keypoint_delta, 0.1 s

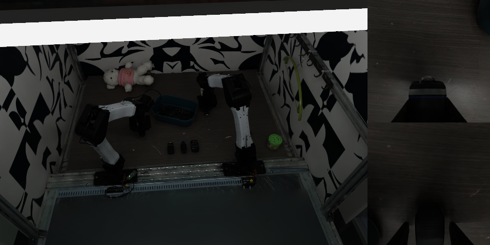R 124 1121 1080, -1 99 15, 99 -1 15, 50. L -221 1076 894, -7 95 31, 98 2 17, 39. Camera 1138, 0 75 66, 100 0 0

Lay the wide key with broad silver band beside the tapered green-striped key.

R500500500496500499504500501 L549503441467499495543501510
